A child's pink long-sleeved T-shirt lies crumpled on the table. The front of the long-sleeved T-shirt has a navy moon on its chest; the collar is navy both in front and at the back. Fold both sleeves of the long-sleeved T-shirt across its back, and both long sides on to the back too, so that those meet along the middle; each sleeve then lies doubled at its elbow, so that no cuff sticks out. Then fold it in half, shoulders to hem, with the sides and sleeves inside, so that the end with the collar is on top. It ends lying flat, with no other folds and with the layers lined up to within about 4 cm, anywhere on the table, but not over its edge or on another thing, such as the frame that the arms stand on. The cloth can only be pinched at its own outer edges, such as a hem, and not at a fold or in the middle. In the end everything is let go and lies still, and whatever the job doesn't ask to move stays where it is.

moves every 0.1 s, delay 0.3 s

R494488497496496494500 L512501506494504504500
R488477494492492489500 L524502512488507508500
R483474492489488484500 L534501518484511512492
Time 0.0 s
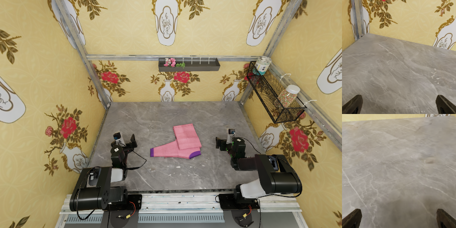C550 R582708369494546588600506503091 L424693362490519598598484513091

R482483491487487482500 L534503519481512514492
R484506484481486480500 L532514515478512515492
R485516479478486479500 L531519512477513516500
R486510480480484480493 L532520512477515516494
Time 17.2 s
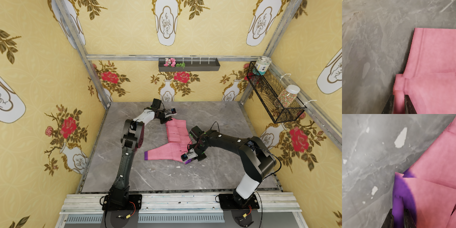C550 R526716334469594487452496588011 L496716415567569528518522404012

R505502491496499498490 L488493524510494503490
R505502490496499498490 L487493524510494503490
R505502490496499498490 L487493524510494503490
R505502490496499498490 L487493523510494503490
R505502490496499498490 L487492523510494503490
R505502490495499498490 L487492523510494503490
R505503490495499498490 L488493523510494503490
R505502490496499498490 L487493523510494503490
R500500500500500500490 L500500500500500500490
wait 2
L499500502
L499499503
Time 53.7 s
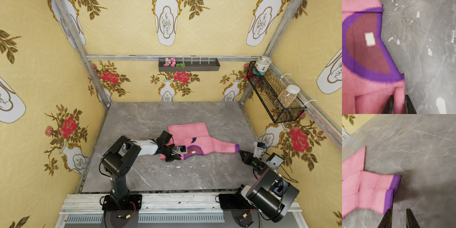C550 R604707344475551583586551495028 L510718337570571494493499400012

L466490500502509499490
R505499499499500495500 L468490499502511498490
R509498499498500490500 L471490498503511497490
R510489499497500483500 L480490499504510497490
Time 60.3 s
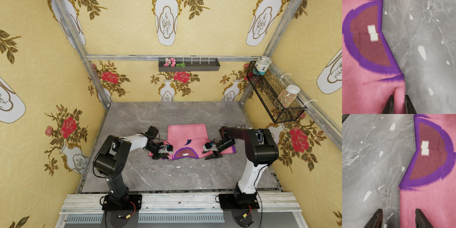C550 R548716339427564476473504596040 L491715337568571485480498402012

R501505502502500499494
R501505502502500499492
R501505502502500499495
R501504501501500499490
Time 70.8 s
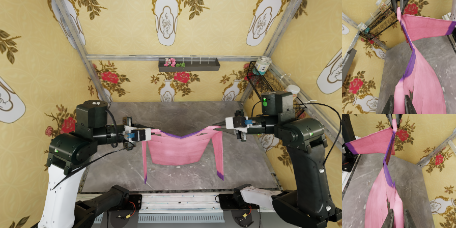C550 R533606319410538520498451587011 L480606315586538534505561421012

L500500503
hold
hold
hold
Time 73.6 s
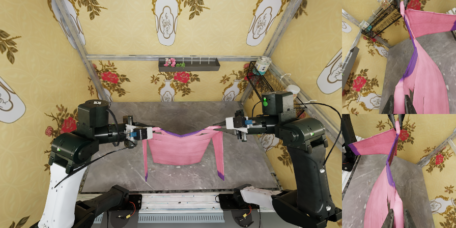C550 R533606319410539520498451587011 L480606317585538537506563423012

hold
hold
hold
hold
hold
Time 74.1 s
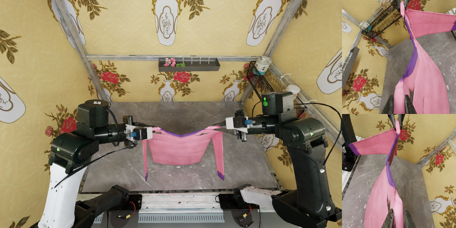C550 R533606319410539520498451587011 L480606317585538537506563423012

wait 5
R500510505500500501490 L500511505491501499490
R499520510500499502490 L500521509483502498490
R499529518494499501490 L500530517477502498490
R497528522491497501490 L501538525472502500490
R496525528490497501490 L501538530476503501490
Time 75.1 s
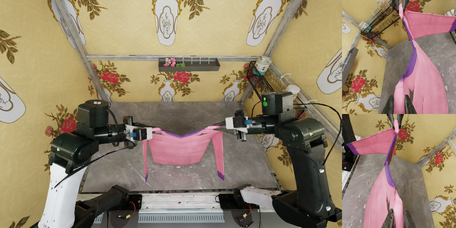C550 R534608320410539520499452588011 L480606317585538535505561421012

R495527531488497501490 L500536531482502501490
R496525529489497500490 L499530528488502501490
R496522529492497501490 L499525526494502500490
R496521530494496502490 L499523531497502500490
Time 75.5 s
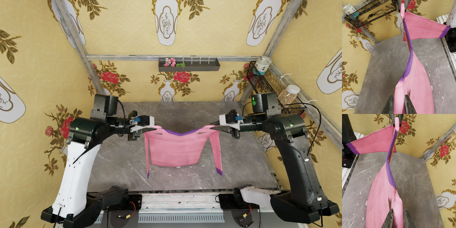C550 R534619330411543517500462592011 L480618329585547524505537407012

R496520531496496503490 L499526537
R497515523497496504490 L499520531
R496514524492497506490 L498518533
R496513527486497507490 L498516535
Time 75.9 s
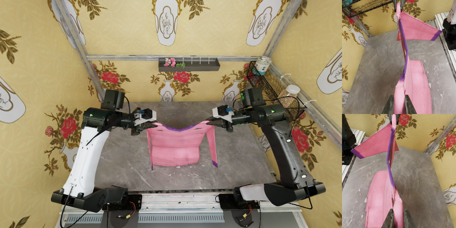C550 R533626342412545514499469595011 L480626338585549520504531405012

R495512526484497508490 L498514534
R496515527487497505490 L498518536499501499490
R496516523491497503490 L498519535497501499490
R496517524495497501490 L498521537495501499490
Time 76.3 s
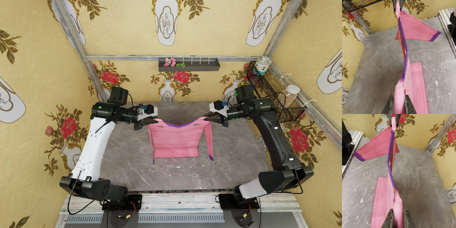C550 R533632353411544510500477597011 L480632348585550519504529405012

R497512515496497501490 L498515526496501499490
R498517516497498500490 L498518524495501500490
R498520519498498499490 L497520524493501500490
R498526524499498497490 L497525528491500501490
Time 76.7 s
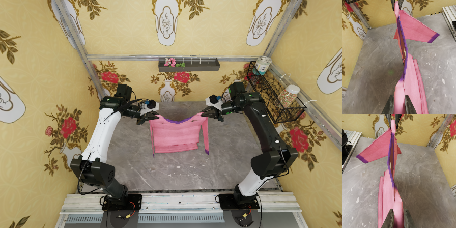C550 R532639363411545506498483599011 L480639359584552516504524403012

R498531530499499497490 L496533531491500500490
R499534531 L496536529493500500490
R499533531 L495533530497500500490
R500523523 L496522524
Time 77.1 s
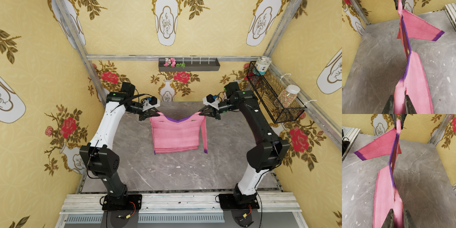C550 R532645368412546505497484599011 L480645367584553513503519402012

R499522522499500501490 L496520525500500498490
R499520521498501501490 L496519524500499498490
R499521521497501501490 L496520524499499498490
R499520519496501501490 L496520521498499498490
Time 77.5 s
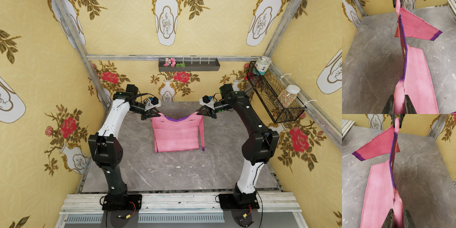C550 R531655378412548505497485599011 L480655375583555510503513401012

R499517515496501501490 L497516518498499498490
R499511509496501501490 L497511513
R499509507493502502490 L497508511496498497490
R499508506491503502490 L497508510494497496490
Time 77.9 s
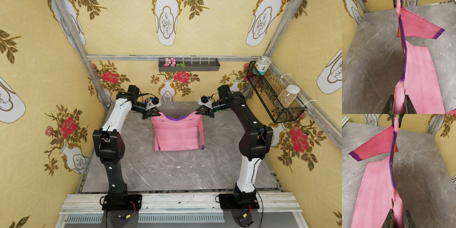C550 R531662385412548505497485599011 L479662382583555510504512401012

R499509506489504503490 L496508510492496496490
R499510505488504503490 L496510509490496496490
R499509504487504503490 L496509508490495496490
R498509504487504504490 L497509507489495496490
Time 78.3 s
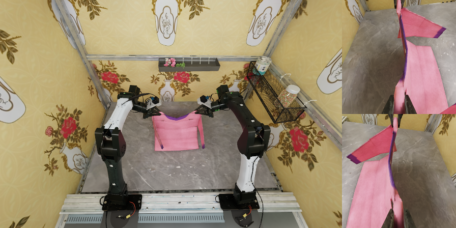C550 R531664387412548506500488599011 L479664384584554510505510401012

R498507503489503503490 L497508505491496497490
R498504500491502503490 L497507504493497497490
R498502499493501503490 L496505503494498498490
R498501498494500503490 L496503502496499498490
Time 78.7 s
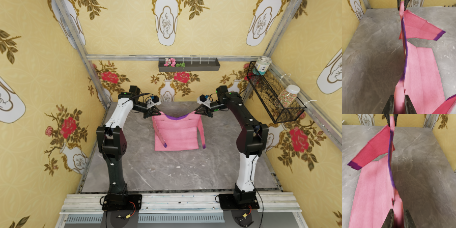C550 R531666389413548506504495600011 L479666386584553509509504400012

R498501498495500503490 L496503502496499498490
R498501497495500503490 L496504500496499498490
R498501497495500503490 L497504500496499498490
R498501497496500502490 L499503499497500499490
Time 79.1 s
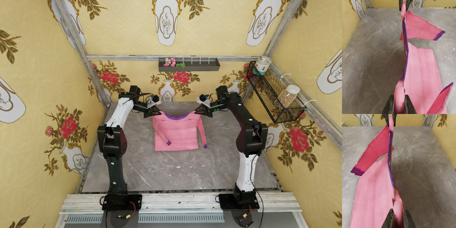C550 R531667390412548506505497600011 L479666387584553509509503400012

R499502498497500502490 L500502498
R499502498
R500502498
R500502498
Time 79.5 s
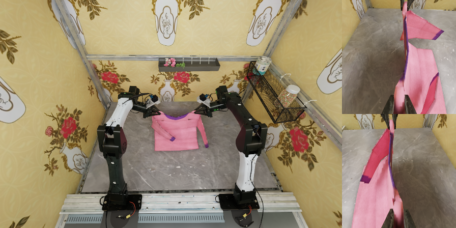C550 R531666390411546505505499600011 L479667387585552508510499401012

R500502499
hold
hold
hold
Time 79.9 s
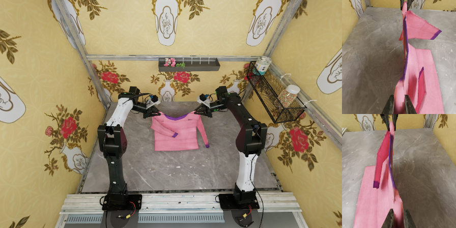C550 R531667389411545504505501600011 L479667387585552508510499401012

hold
hold
hold
hold
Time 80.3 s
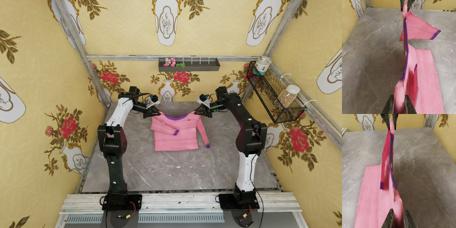C550 R531667389411546504505502600011 L479667387585552508510499401012

hold
hold
hold
hold
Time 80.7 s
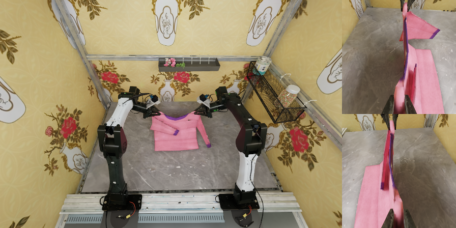C550 R531667389411546504505502600011 L479667387585552508510499401012

hold
hold
hold
hold
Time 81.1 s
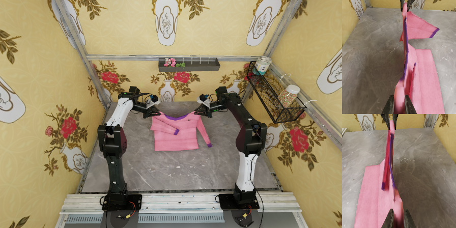C550 R531667389411546504505502600011 L479667387585552508510499400012

hold
hold
hold
hold
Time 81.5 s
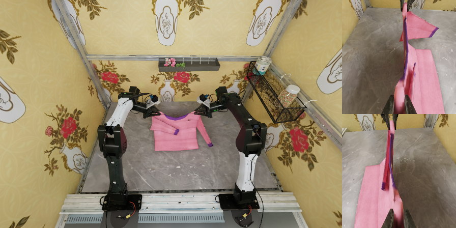C550 R531667389411546504505502600011 L479667387585552508510499400012

hold
hold
hold
hold
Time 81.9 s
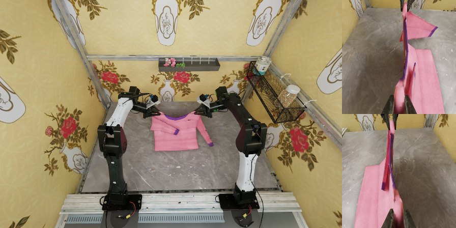C550 R531667389411546504505502600011 L479667387585552508510499400012

hold
hold
hold
hold
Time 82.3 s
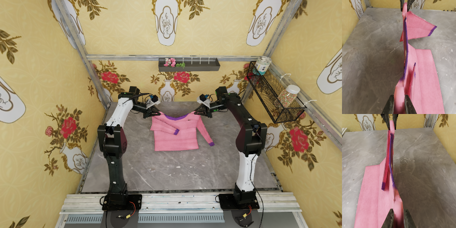C550 R531667389411546504505502600011 L479667387585552508510499400012

hold
hold
hold
hold
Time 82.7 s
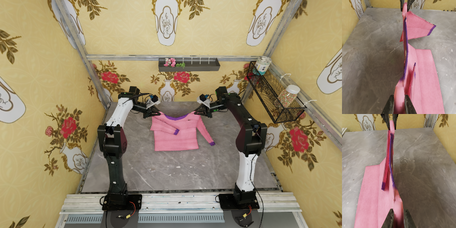C550 R531667389411546504505502600011 L479667387585552508510499400012

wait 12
R501489493508498498490 L500489494507501500490
R501477486515497497490 L500477487514502500490
R501466478522496495490 L501465477521504501490
R501458475526495495490 L501455472526505501490
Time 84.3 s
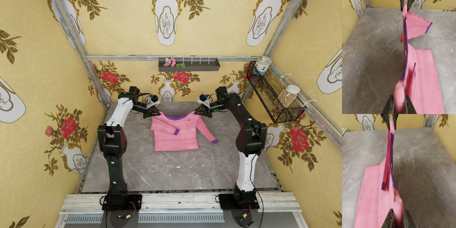C550 R531667389411546504505501600011 L479667387585552508510499400012

R501456469525495495490 L502451466526505501490
R500458464522495494490 L502454461522504502490
R499463457514496495490 L502459455514502502490
R500466452507497496490 L503462451507501502490
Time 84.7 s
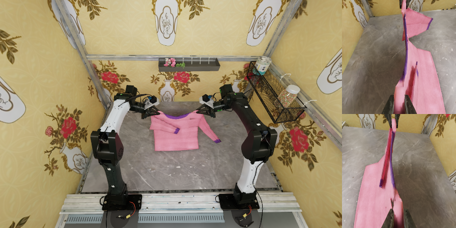C550 R533653380412547512502479598011 L478654379586549516507520402012

R500475453501499497490 L503471452502500502490
R500483457498499498490 L502481454498500502490
R500488461496500498490 L501489457495499503490
R500490463495500498490 L500492458494498503490
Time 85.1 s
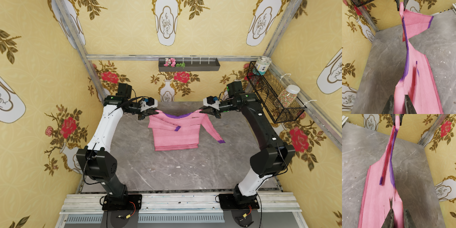C550 R533638365413547516499465593011 L479638364587545521504536407012

R500490462495500498490 L500492458494498502490
R500490461496500498490 L500492457494498502490
R500491459496500498490 L501493456495498502490
R500493459496501498490 L501495456494498502490
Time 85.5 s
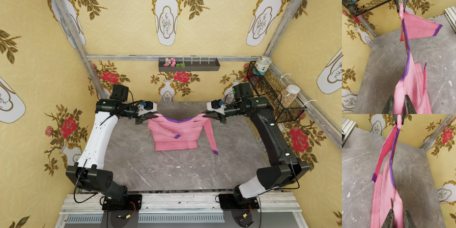C550 R533631352413547516498464593011 L479631351586546521503536407012

R500494460495501498490 L500497456494498502490
R501494461495501498490 L500496457494498502490
R501493462495501498490 L500496458494498502490
R501494463495501498490 L500497459494497502490
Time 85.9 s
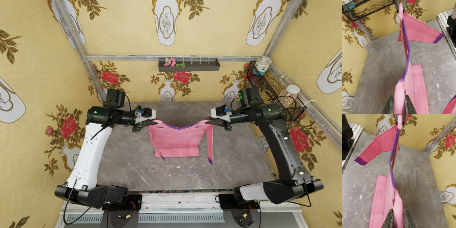C550 R533626339413547516497463593011 L480626338587546520503537407012

R500492466495502498490 L499495463499497502490
R500490469495502498490 L499492466504496501490
R500494483495502498490 L499497480503496501490
R500489489496502498490 L499494489506496500490
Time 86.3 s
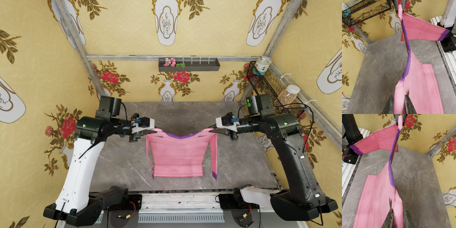C550 R534620323413547515496463593011 L481620322587545520502538407012

R500485492497502498490 L500489497508495500490
R499481495501502499490 L501485501507496500490
R499480499505502500490 L501480504504496500490
R499482504509502500490 L500476507503496500490
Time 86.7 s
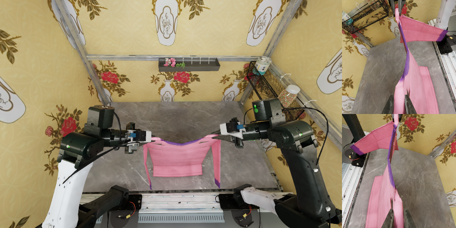C550 R534616316413547515496464593011 L480616312588542523502545411012

R498481506513502500490 L501479507500497501490
R498486508511501500490 L500492507497497502490
R498490509508501500490 L500501505496497502490
R498494511505502500490 L499507504496497502490
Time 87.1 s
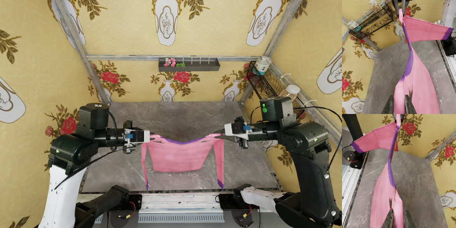C550 R534610313413545518497458591011 L480608311588539527504551414012

R497496511504501500490 L499506505497497501490
R497496511503501500490 L500505504498497501490
R497497510 L500504504499497501490
R498497509 L500503504
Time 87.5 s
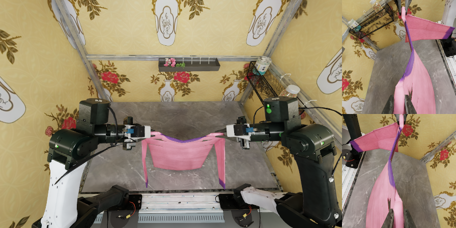C550 R535608313412544521498453588011 L481606312587541526503549413012

R498497505 L500501505
R499499504 L500500504
R499500502 L501499503
L501499502
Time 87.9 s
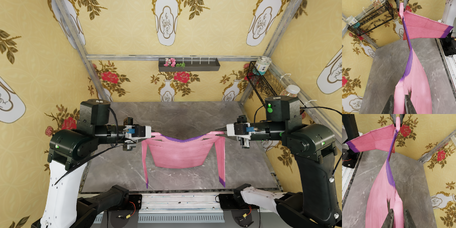C550 R534607314412543522499451587011 L480608313586542527505547412012

hold
hold
hold
hold
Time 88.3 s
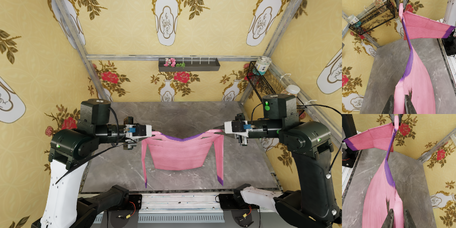C550 R534607316413543523499452588011 L480608314586542528506548412012

hold
hold
hold
hold
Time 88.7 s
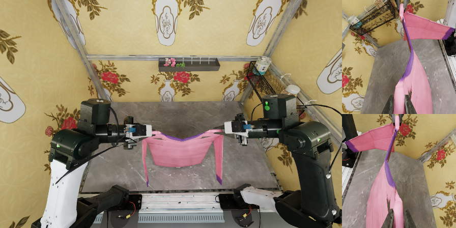C550 R534607316413543522498452588011 L481607314586542528506548413012

hold
hold
hold
hold
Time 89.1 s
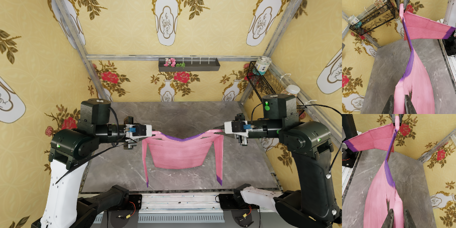C550 R534607316413543522498452587011 L481607314586542528506548413012

hold
hold
hold
hold
